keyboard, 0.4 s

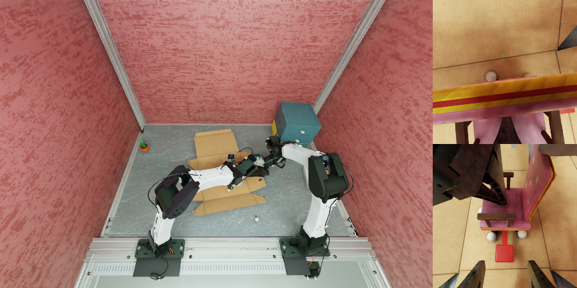R 179 782 462, -77 63 -12, -17 -2 98, 43. L 82 800 435, -3 86 51, 100 1 4, 0. Camera 869, 1 77 64, 100 -2 0

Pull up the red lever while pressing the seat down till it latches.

L> s1
